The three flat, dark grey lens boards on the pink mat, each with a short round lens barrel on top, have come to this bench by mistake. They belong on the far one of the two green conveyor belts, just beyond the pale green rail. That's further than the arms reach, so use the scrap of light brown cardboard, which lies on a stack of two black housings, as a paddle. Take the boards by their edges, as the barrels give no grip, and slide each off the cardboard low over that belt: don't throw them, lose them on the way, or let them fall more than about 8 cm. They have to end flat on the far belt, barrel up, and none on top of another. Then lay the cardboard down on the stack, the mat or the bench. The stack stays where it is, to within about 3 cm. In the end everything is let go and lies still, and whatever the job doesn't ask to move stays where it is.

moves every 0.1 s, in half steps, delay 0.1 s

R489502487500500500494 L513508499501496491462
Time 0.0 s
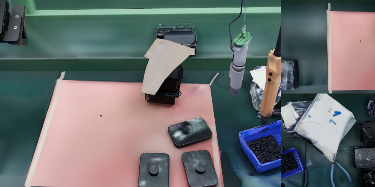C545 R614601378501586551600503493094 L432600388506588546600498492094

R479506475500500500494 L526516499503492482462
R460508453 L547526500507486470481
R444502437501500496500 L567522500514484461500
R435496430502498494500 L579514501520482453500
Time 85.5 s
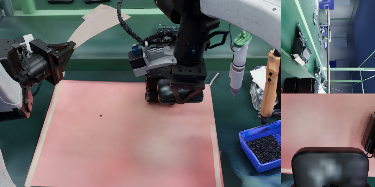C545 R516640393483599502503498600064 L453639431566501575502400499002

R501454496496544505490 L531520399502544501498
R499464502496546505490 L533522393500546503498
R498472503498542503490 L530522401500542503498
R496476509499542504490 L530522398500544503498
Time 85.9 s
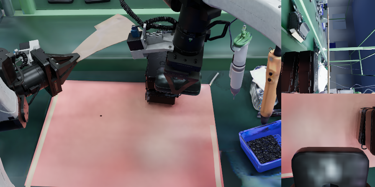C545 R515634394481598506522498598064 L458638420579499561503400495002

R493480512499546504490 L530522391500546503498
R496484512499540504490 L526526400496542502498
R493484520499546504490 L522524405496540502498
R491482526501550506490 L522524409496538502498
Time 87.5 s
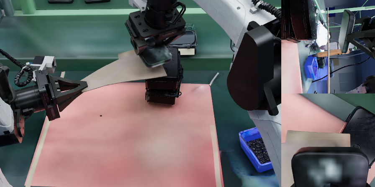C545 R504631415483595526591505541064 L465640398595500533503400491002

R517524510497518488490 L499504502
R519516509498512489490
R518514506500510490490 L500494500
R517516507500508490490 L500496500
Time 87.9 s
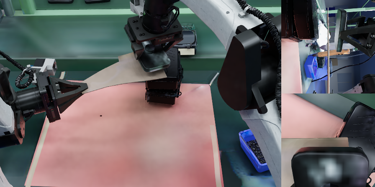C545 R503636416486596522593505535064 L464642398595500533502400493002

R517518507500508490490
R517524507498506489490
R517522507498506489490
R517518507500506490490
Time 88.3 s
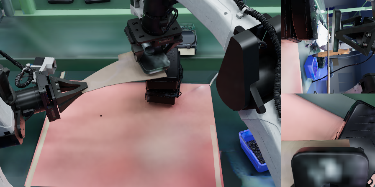C545 R503637416487597521594505535064 L464641398594500533503400491002

R517510507501506491490
R517502507503506492490
R517502507503506492490
R517502507503506492490
R517502507503506492490
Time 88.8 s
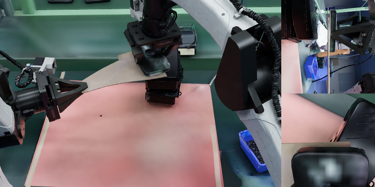C545 R504639416489597520594504534064 L464641398594500533503400492002

R514502505502504494490
R510502503
R507502500
R506502499
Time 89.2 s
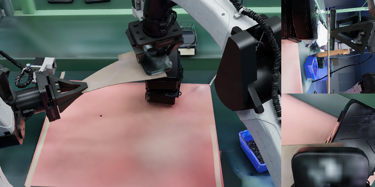C545 R505639417491597522594501533064 L464641398594500533503400492002

R504502498
hold
hold
R501502498498500499523
R501500498500500500523
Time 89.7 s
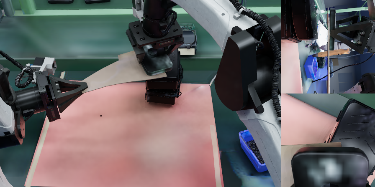C545 R505639417492597522595501533067 L464641398594500533503400492002

R500500500500500500516
hold
R499496502
R499496502
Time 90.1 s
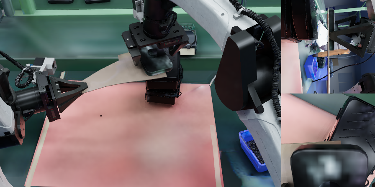C545 R505639417492597521595500533086 L464641398594500533503400492002

R502470494508500503500
R502444487511500505500
R511432461514498505500 L500498520500494500498
R515420439517496507500 L499496539500488500498
R515416422520496510500 L499494556497482500498
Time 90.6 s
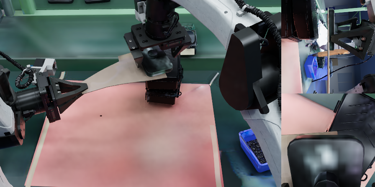C545 R508639412494598519595499532086 L464642398594500533502400493002

R501422427525494513500 L497492582497474500498
R496440430524494515500 L501490597497470500498
R498458432519494511500 L501494607494466498498
R495470456515496511500 L500496584494472498498
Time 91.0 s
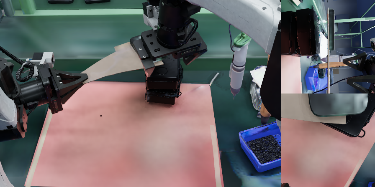C545 R512631397493597523594499535086 L464641407591501542503400494002

R497468456515496511500 L498494588492470497498
R503468448516496512500 L499492593494468498498
R511468427516494509500 L498492608494464498498
R504462446517496510500 L499492586494470498498
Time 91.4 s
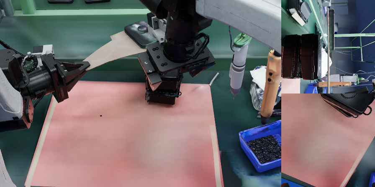C545 R515631387492597523593499537086 L464642419585502553503400498002

R511460454516496512500 L496494586494468498498
R523470452515496511500 L497492592494466498498
R536476437511494508500 L499490606494464498498
R523472452511494508500 L499488586497470498498
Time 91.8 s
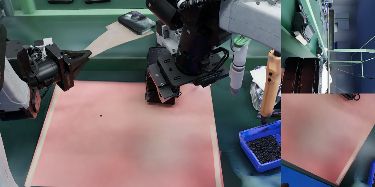C545 R519629377490596526592499539086 L463643430577504564503400502002

R524470453513494509500 L505494585496470499498
R531476448510494507500 L510500589494468501498
R544482433509492504500 L517500602496464502498
R532478449509492504500 L513496581498470503498
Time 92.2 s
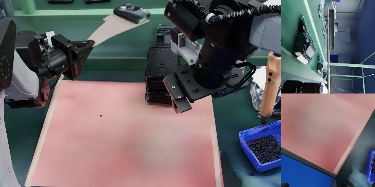C545 R525626368487595529592501540086 L464644442568507573503400507002

R529482454508492503500 L513498581498468503498
R528488458506492502500 L512500588495466504498
R533492452504492501500 L522500603496464505498
R523488462504492501500 L519496576498472503498
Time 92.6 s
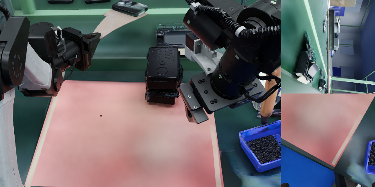C545 R530625361485594531591501541086 L467646453558512580504401511002

R512488477504492501500 L516498573498470503498
R503494490503494500500 L513500581496466502498
R500496493503494500500 L520500599496464505498
R500496493503494500500 L519494573498472503498
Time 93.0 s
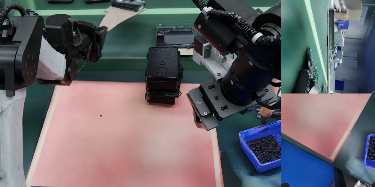C545 R532624358484594532591501542086 L470649464548516586506401516002

R500496493503494500500 L518496570498470503498
R502496494 L516500576496468502498
R502496497 L522500595498464503498
L519498569498472503498
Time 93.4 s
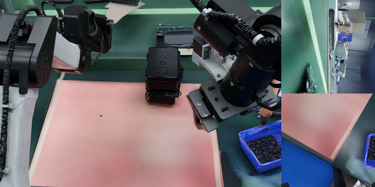C545 R532624358484593532590501543086 L473651475536521591506402520002

L517498565496478502498
L514498572495480504498
L516494586496482502498
L522498585493486502498
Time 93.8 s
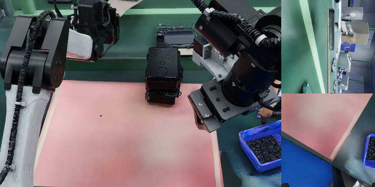C545 R532623357484593532590501544086 L476653486528524593506403523002

L527506574490492503498
L527512564490494503498
L522512538492494501498
L518522526490494503498
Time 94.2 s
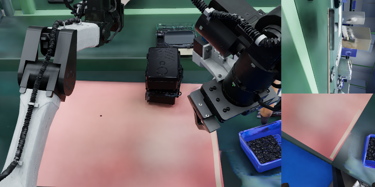C545 R532623357484593532590500544086 L478653498525527593506404526002

L517524520490496503498
L520516524493496502498
L518510516
L517508507
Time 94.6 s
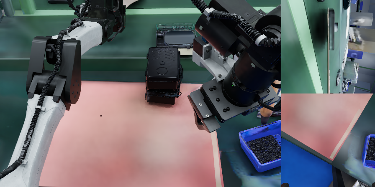C545 R532623357484593532590500544086 L479658502524532591507405531002

L515508503499496502498
L515508503499496502498
L515514503
L515520503496496502498
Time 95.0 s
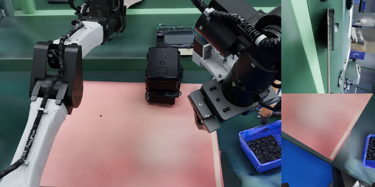C545 R532623357484593532590500544086 L479659503524534591508406533002

L514524501494496501498
L513524499494496501498
L514522495493496502498
L514522495493496502498
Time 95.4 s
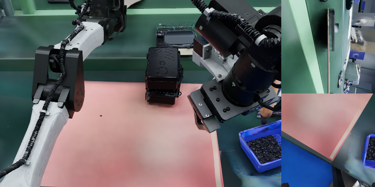C545 R532623357484593532590500544086 L479659504524533591508406532002

L514522495496496502498
L514524495496496502498
L514524495496496502498
L511524495
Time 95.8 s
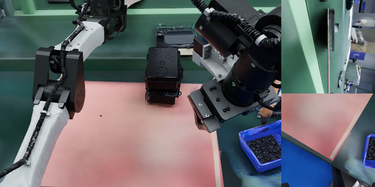C545 R532623357484593532590500544086 L480659504523534591508406533002

L508522496
L505522496
L504520495
L502520497
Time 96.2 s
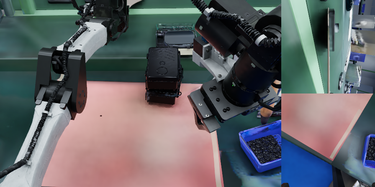C545 R532623357484593532590500544086 L480660504521534592508406533002

L502520497
L502518497
L502518497494502501498
L501516496494502501498
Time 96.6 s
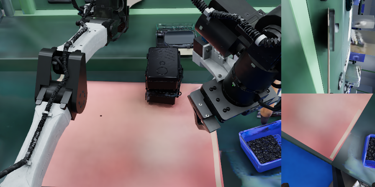C545 R532623357484593532590500544086 L481660504521533592508406532002

L501516496494502501498
L501514496494502501498
L499516494494500501498
L501514496494500501498
L499514494494500501498
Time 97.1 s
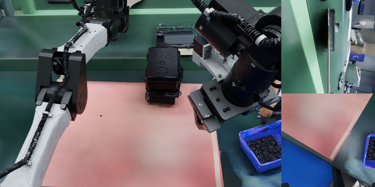C545 R532623357484593532590500544086 L481660504522533592508406532002

L500510497
L500510497
L500508497
L500508497
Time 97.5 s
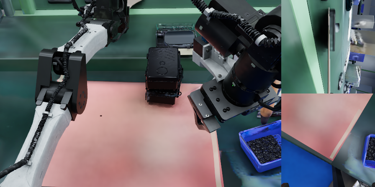C545 R532623357484593532590500544086 L481660504522533592508405532002

L500508497
L500508497
L500508497
L500508497
L500508497
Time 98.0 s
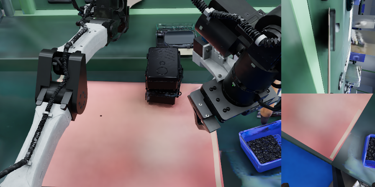C545 R532623357484593532590500544086 L481660504521533592508406532002

L500508497
L496500482490500503498
L490490466485500504498
L488474449479500505498
L486456441474500506497
L482464430479500505497
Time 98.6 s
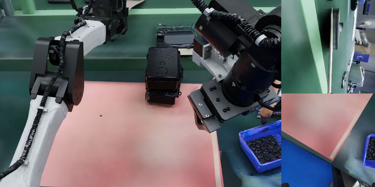C545 R532623357484593532590500544086 L480659500521539590509408537003

L479474420482500504498
L477472419494500501497
L482472430503500500497
L484472444510500497497
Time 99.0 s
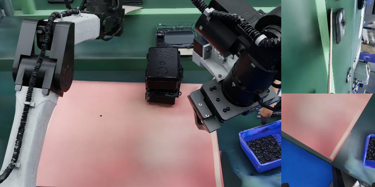C545 R532623357484593532590500544086 L477656488521545587510411544003

L486468455511500498497
L489466467510502500497
L491462471509502501497
L492458474509502501498
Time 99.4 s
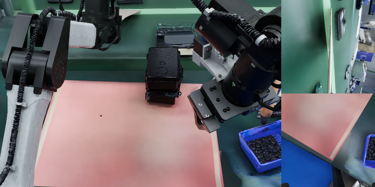C545 R532623357484593532590500544086 L476657482521542588508409541003

L492456474510500500498
L490454476510500500498
L491450479513500499498
L491448479513500499498
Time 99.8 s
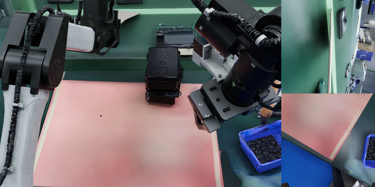C545 R532623357484593532590500544086 L475657479521542588509409541003

L493446482513500499498
L494446488513500499498
L495446494513500499498
L496444495513500499498
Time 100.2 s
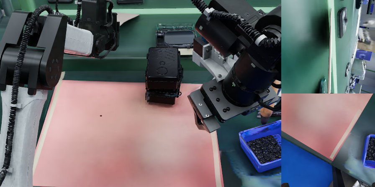C545 R532623357484593532590500544086 L474657476521541589508409540003

L495444496512500501498
L495444496510500500498
L496446499510500500498
L498450503513500499498
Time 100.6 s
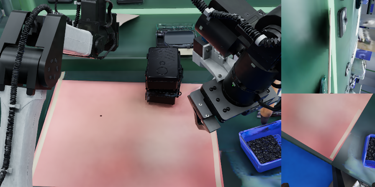C545 R532623357484593532590500544086 L474657475521541588508409541002

L499450509513500499498
L499454512514500498498
L501458513513500499498
L501460513513500499498
